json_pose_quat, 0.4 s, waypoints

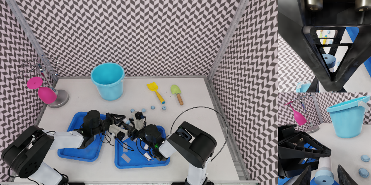R 297 10 122, 66 74 -12, 70 -66 -27, 46. L 319 33 123, 53 -79 -31, -33 15 -93, 22. Camera -124 -63 881, 64 1 -77, 0 -100 -1
{"right": {"position": [0.297, 0.010, 0.122], "rotation": [0.352, -0.718, -0.212, -0.562], "gripper": 0.046}, "left": {"position": [0.319, 0.033, 0.123], "rotation": [0.116, -0.309, 0.749, -0.574], "gripper": 0.022}}

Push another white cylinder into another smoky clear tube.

{"right": {"position": [0.267, -0.020, 0.122], "rotation": [0.351, -0.719, -0.213, -0.562]}, "left": {"position": [0.329, 0.048, 0.108], "rotation": [0.113, -0.314, 0.750, -0.571], "gripper": 0.017}}
